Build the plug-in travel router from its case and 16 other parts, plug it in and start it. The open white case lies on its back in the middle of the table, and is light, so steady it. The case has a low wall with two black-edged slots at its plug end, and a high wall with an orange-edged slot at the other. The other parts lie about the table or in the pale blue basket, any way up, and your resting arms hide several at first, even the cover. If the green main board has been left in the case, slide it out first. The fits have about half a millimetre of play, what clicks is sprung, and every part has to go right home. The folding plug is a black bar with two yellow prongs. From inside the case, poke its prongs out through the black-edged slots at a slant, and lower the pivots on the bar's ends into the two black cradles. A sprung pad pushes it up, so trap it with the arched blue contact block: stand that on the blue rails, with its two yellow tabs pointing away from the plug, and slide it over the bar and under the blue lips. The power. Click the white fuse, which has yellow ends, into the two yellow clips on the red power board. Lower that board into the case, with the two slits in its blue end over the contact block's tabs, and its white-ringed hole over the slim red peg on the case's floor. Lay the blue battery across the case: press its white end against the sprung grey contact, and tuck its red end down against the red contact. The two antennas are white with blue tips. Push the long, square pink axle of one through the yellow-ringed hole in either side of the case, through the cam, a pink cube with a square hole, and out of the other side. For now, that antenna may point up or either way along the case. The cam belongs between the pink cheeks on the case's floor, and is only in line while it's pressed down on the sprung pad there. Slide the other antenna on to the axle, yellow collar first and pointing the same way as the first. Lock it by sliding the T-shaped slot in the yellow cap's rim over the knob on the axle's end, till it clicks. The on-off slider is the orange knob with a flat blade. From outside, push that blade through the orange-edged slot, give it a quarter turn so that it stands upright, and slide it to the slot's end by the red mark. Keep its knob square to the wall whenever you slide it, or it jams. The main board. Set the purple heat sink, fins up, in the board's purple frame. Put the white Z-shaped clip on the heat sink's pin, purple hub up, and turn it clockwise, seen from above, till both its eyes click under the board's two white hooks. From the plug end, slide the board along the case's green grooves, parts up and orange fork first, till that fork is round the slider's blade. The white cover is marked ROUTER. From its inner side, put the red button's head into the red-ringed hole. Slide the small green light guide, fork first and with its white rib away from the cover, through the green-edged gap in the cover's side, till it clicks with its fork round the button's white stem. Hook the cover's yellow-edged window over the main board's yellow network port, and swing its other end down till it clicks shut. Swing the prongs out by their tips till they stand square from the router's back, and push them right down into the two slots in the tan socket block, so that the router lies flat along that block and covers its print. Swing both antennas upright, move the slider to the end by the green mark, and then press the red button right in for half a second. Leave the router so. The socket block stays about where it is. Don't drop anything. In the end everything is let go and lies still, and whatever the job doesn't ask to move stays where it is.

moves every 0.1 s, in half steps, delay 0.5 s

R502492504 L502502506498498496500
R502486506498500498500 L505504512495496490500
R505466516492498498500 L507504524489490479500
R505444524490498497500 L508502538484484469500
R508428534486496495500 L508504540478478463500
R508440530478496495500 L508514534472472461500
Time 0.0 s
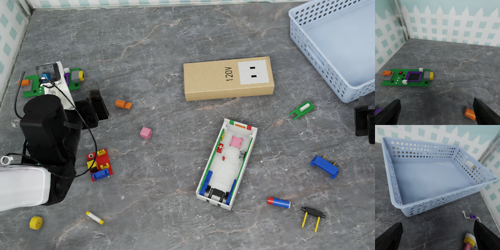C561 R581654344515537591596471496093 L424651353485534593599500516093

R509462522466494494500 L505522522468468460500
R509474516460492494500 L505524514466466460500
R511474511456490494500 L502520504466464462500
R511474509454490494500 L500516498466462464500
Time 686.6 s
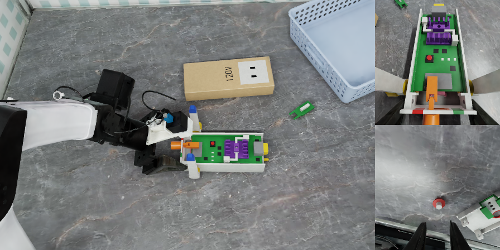C561 R583667280500600499594501535030 L480673324574567498498500400082

R500524500 L528462504503506478500
R498526498 L528462504503506478500
R498528496 L528462504503506478500
R498526498 L528462504503506478500
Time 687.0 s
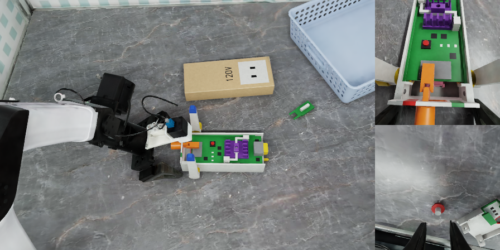C561 R583670280500600498594501535030 L478676324570571499499499400089

R500522498 L526462505503506478500
R500516498 L524464507503504480500
R498512498 L518470505503504484500
R498512494 L514476503501502488500
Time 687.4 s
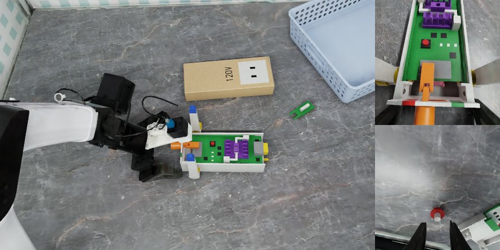C561 R584672281500600499594500535030 L478676323570571499499499400089

R498512492 L508484502502502492500
R498512492 L504490502
R498508494 L500494502
L498496502
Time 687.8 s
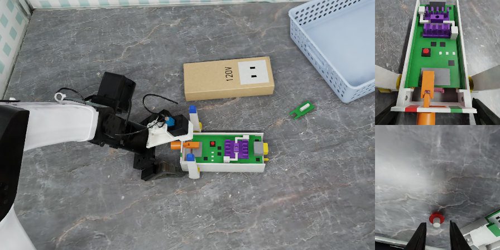C561 R584674281500600500594500535030 L480674324574567498498499400089

hold
hold
hold
hold
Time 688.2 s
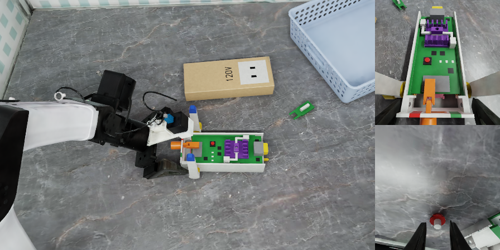C561 R584675280500600499594500535030 L481672324577564497497499400089

hold
hold
hold
hold
